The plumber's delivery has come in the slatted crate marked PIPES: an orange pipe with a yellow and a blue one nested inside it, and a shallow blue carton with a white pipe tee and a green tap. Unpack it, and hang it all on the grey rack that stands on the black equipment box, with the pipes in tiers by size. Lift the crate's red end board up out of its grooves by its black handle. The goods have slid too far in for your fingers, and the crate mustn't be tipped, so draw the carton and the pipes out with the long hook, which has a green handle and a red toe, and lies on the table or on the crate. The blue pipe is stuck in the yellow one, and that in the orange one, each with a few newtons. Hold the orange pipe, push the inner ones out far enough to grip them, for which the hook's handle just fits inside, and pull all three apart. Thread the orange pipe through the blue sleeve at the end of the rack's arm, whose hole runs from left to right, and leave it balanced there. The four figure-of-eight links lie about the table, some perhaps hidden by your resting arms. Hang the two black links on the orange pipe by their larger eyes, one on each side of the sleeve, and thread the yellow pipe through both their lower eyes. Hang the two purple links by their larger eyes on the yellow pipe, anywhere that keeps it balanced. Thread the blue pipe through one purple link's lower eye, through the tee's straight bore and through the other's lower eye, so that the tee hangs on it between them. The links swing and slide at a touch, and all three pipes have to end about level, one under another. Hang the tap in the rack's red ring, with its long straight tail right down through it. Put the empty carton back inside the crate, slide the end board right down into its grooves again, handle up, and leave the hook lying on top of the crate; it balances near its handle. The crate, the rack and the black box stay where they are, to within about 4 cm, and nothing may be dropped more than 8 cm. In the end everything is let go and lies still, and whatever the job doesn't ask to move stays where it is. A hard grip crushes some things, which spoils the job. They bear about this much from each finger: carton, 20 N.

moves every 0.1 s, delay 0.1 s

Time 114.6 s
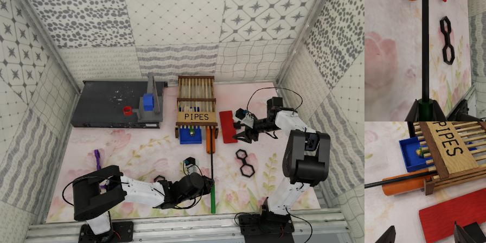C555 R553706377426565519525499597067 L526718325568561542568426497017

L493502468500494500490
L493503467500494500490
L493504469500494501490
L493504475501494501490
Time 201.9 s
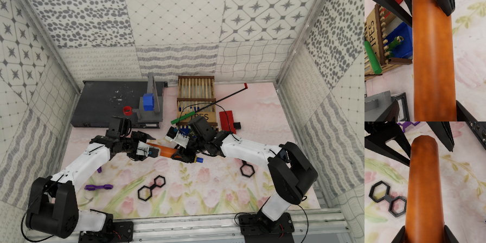C555 R486703349426567506523518596041 L467703359562570536477560423061

R502500502 L500501498
R502500502 L500501498
R502500502 L500501498
R502500502 L499501498
R502500502 L500501498
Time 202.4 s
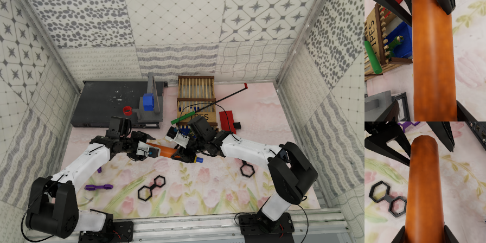C555 R486703349426566506523518596041 L467703359562570536477560423061

R502500502 L500501498
L500501498
L500501498
hold
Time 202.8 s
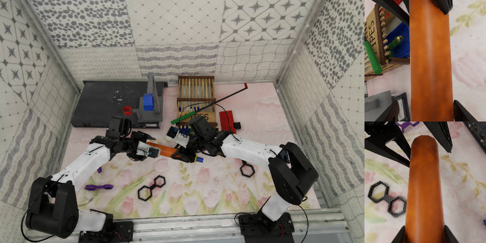C555 R486702350426567507524517596041 L467703359562570536477560423061

hold
L500500499499500500460
L500500499499500500460
L501499501500500500460
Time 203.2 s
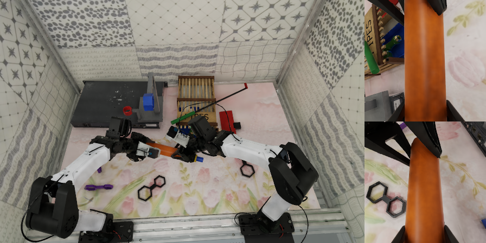C555 R487702350426567508525516596041 L467704358561571535477559422043

R500502498 L501498501501500500460
R500501498 L501498501501500500460
R500501498 L500498502501500500460
R500502498 L500498502
R500501499 L500498502
R500501498 L500498501
R500501498 L500498502
R500501499 L500498502
R500501499
hold
hold
hold
hold
L500498501
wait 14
R500501499500500500522
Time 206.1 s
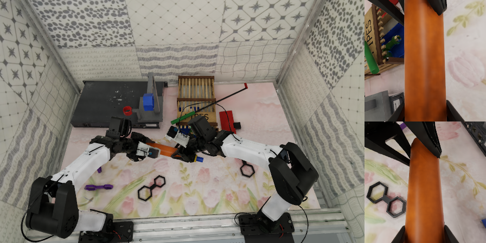C555 R487702350426567508525516596041 L467703358561571535477558422042

R500501499500500500522
R500501499500500500520
R501502501 L502498500
R501502501 L503498499
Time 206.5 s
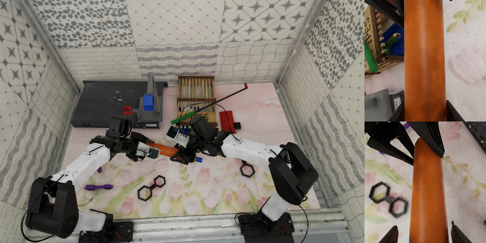C555 R486702349425566506523517596061 L466704359560572536475559423042

R501502501 L503498499499500497490
R501502501 L503498499
R502502502 L503498499
R502502502 L503498499
R502502502 L503498499
R502502502 L503498499
R502502501 L502499499
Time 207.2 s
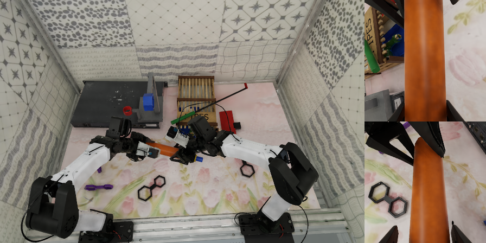C555 R486702350426567507524517596061 L467703359561571536476559423042

hold
hold
hold
hold
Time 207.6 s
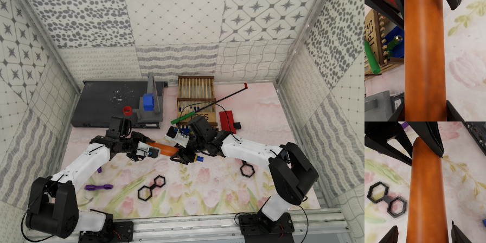C555 R486702350426567507524516596061 L467703359562570535477559423042

hold
hold
hold
hold
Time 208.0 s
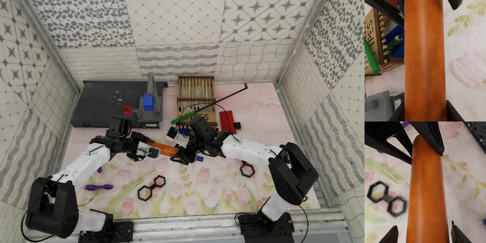C555 R487702350426567507524516596061 L467703359562570535477559423042

R511495496501499504500
R521491490502498508500
R532489485502497510500
R535486486503497511500
R533487486503496511500
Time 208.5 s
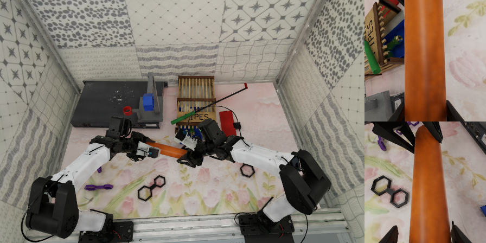C555 R495701347423563509525516595061 L467703359562570535477559423042

R533490486502496510496
R530492487502496509500
R527494488501497508500
R521495487500496506500
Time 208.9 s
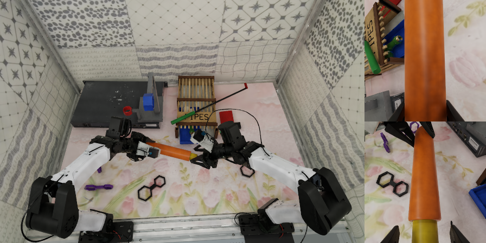C555 R509698345417554514526515595058 L467703359562570535477559423042

R513497489499496504500
R510499490499496503500
R510502491498497503500
R512503491497498503500
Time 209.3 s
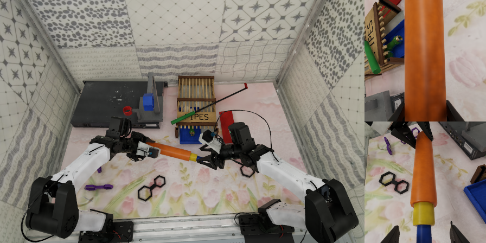C555 R513696344415551515525513596058 L467703359562570535477559423042

R510502492497498502500
R508501492497498502500
R508501492497498502500
R508502492497498502500
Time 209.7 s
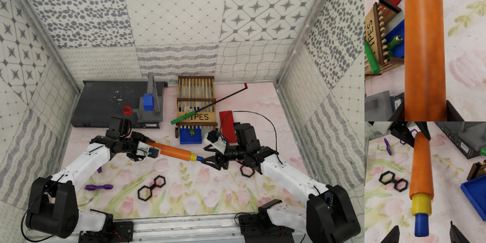C555 R516696344415549517526513596058 L467703359562570535477559423042

R507503492497498502500
R504503492497497502500
R502503493496497501500
R500503494496497501500
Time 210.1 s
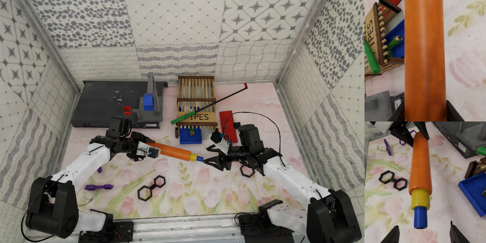C555 R519695343414548518527513595058 L467703359562570535477559423042

R500503494496497501500
R500502495497497501500
R500502495497498501500
R499502496497498501500
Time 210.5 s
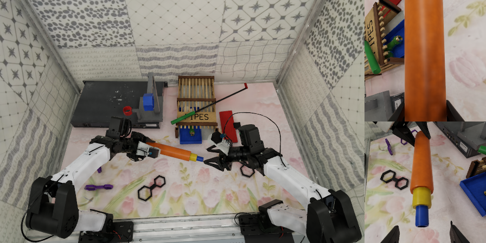C555 R519696342414548516525514596058 L467703359562570535477559423042

R499502497
R499502498
hold
hold
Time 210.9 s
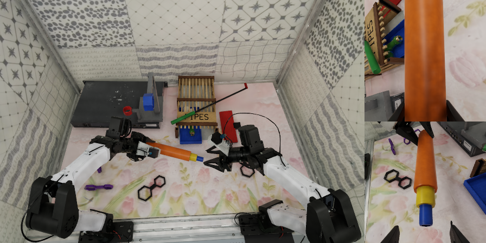C555 R519696341413548514524516596058 L467703359562570535477559423042

hold
R495503504501501500488
R490505506501502500488
R487506508502502501493
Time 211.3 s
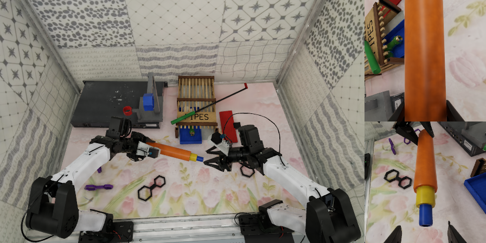C555 R518696342413548514524516596050 L467703359562570535477559423042

R487507507502503500489
R490506508502503500489
R492505507502503499494
R493505506502503499500
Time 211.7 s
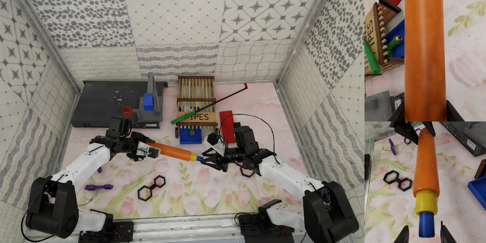C555 R515699342413547513524517596037 L467703359562570535477559423042

R492506504502502499500
R492507504
R495505504
R497502505502503499500
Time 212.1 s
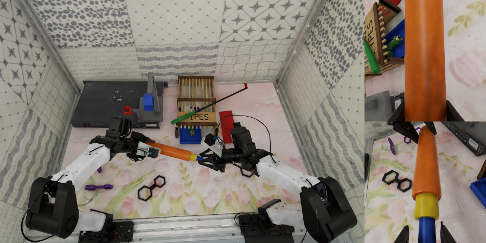C555 R513701342413547512523518596037 L467703359562570535477559423042

R498500504502503499500
R498500504502503499500
R498500503
R499500503
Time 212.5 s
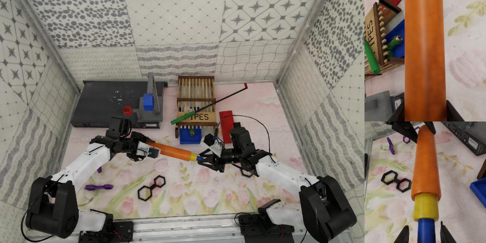C555 R513701342413548513524517596037 L467703359562570535477559423042

R499500503
R500499503
R500499502
hold
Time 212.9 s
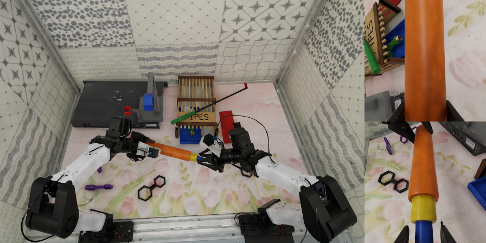C555 R512701343414548515526516595037 L467703359562570535477559423042

hold
hold
R500499499500499500463
R500499499500499500463
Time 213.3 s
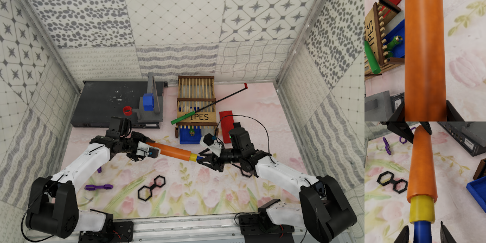C555 R512701343414548516526516595028 L467703359561570535477559423042

R500499499500499500482
R500499499500500500482
R500499500500500500482
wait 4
R509502492499497500490
R518504483497495500490
R529504476497494500490
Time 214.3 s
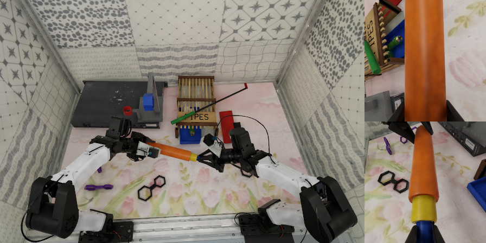C555 R513701343414548515526515595019 L467703358562570535477559423042

R536505471497493501490
R526505475497493501490
R525505474497493501490
R528504472497493502490
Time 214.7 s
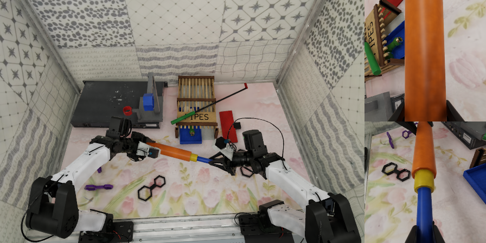C555 R524701339414549515524514596019 L468703358562570535476559423042

R535502471498494502490 L499501501
R535500471498494502490 L499500501
R521498476498493503490
R518496481498494503490
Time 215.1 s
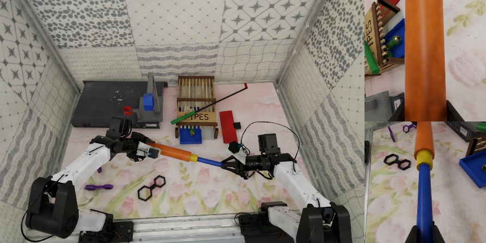C555 R537701335414549515525513596019 L467703358561571535476559423042

R516495484498496503490
R517495486497498504490 L500499502
R514495488498498504490 L499499502
R511495490498498504490
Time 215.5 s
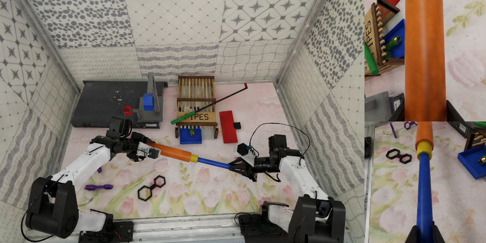C555 R542701333414550515524513596019 L467704358561571535476559423042

R508494492498499504490
R507494494497499504490
R506494495497500504490
R506495496496501504490
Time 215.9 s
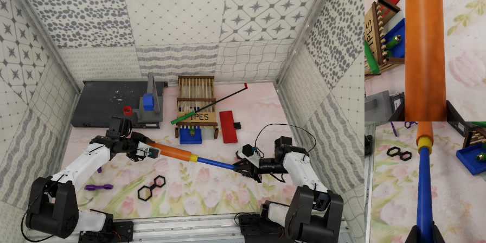C555 R546701333414549515524512596019 L467703358561571535476559423042

R507495496497501504490
R505495496496501504490
R502495497496500503490
R499495496496500503490
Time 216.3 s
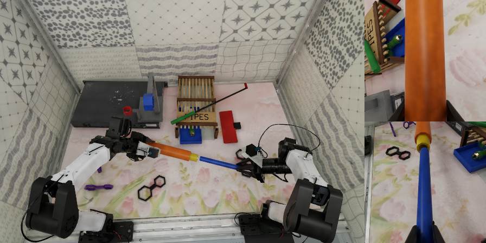C555 R549701333414549516525512596019 L467703359561571536477559423042

R499495496496500503490
R499496496496500503490
R499496496496500503490
R499496497496501503490
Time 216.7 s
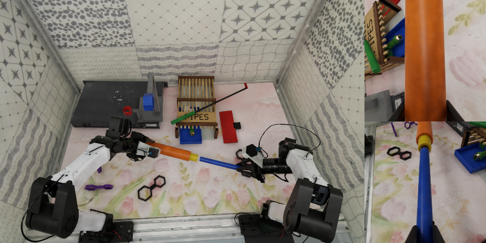C555 R549701332414549515524512596019 L467703359561571536477559423042

R499497498497501503490
R499498499
R499498500
R499498501
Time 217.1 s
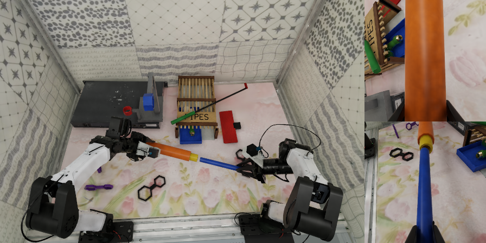C555 R549701332413548514524516596019 L467703359561570536477559423042

R499498502
R499498502
R500498502
hold
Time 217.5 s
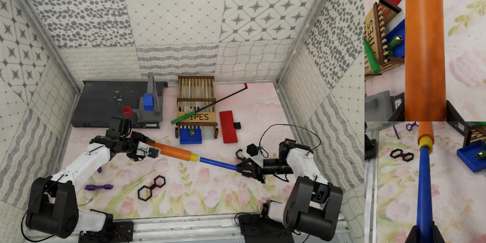C555 R549700332413547514524516596019 L467703359562570536477559423042

hold
hold
hold
hold
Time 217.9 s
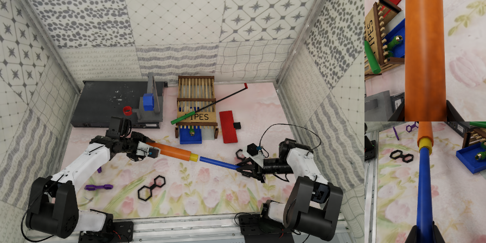C555 R549700332413547514524516596019 L467703358561571535477559423042

R508504503497508499490
R515507506494517498490
R512510512492536496490
R505513514490550495490
R507511517496564495490
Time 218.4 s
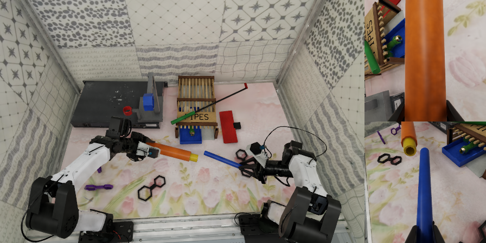C555 R550701332420550533546516587019 L467703358561571535477559423042

R516509526501576496490
R513502525508581502490
R509491524518586508490
R497486522522585513490
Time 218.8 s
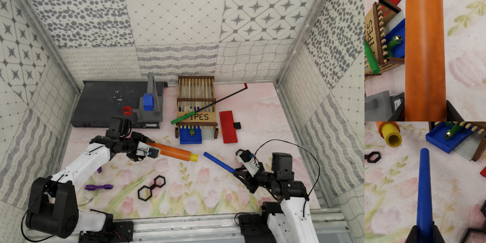C555 R545707329439564547567510574019 L467703358561571535477559423042

R486481519526583518490
R473481515531581517490
R460481509535578514490
R453491507539570513490
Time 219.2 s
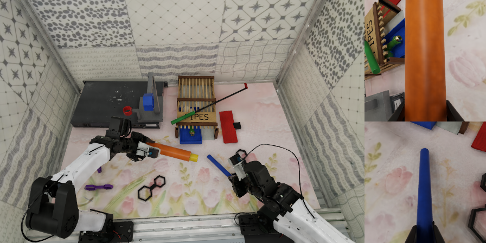C555 R542716329466576555587505548019 L467703358561571535477559423042

R449499506544560511490
R457511504545546509490
R466521502543532509490
R479520502537520511490
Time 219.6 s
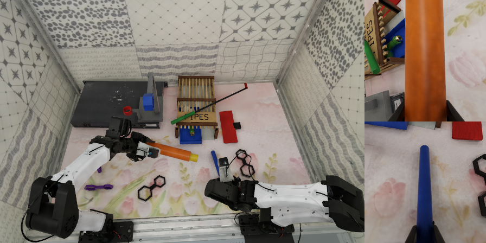C555 R533721330494570572598491517019 L467703358561571535477559423042

R492513506527513515490
R497501507514509519490
R500501506510505512490
R503499505509503507490
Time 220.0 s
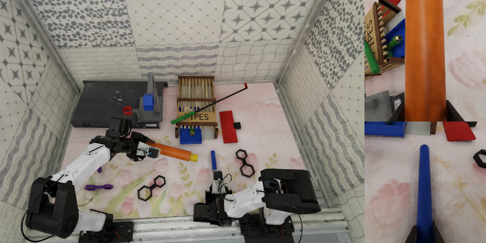C555 R530728330501553584600492504019 L467703358561571535477559423042

R504497504507502504490
R504497503506501503490
R504497503506501502490
R504497503506501502490
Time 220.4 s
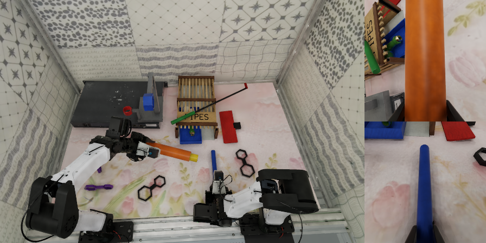C555 R529728330500552585600495503019 L467703358561571535477559423042

R504497503506501502490
R504497503506501501490
R503497502504500500490
R503497502503500499490
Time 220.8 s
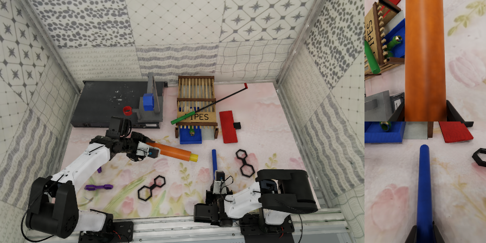C555 R530728331500549587600498501019 L467703358561571535477559423042

R502497501
R501498501
R500498501
R500498501
R500498501
R500498501
R500498501
R500498500
R500498500
hold
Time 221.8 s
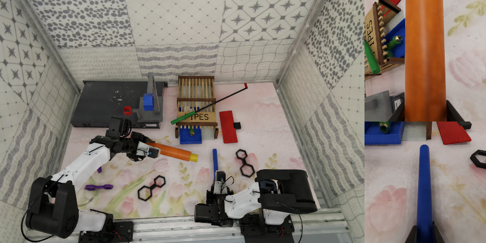C555 R531728331500548588600497501019 L467703358561571535477559423042

hold
hold
hold
hold
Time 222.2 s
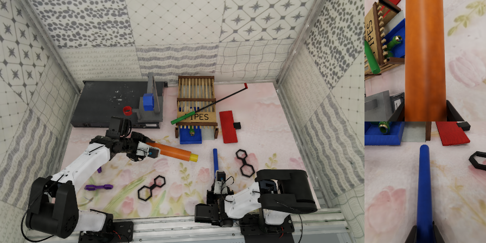C555 R531728331501548588600496501019 L467703358561571535477559423042

hold
hold
R498499500500500501521
R498499500500500501521
R498499500500500501518
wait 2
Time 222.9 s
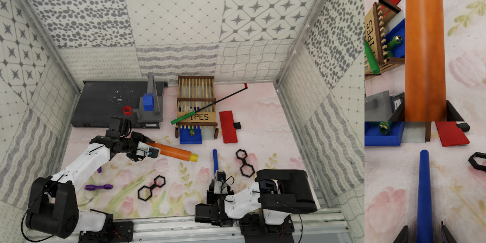C555 R531728331501547588600496501038 L467703358561571535477559423042

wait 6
R504492499499500497500
R509484499499500494500
R508476497495498491500
R507474494492496489500
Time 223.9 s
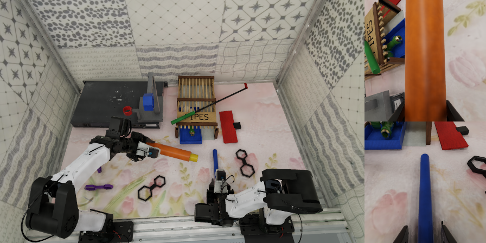C555 R531723331501547588600496501038 L467703358561571535477559423042

R497479493475488487500
R488487492460481485500
R478489497452472490505
R470492497450464495505
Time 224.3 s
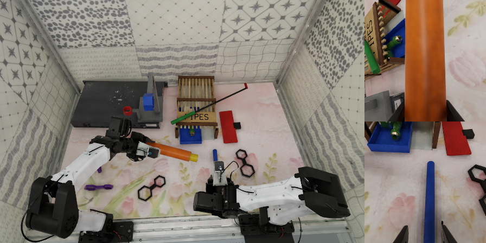C555 R527712332496567574599494511040 L467703358561571535477559423042

R465491499458453505513
R459486500467446515511
R458479502482442524509
R454471506496441531500
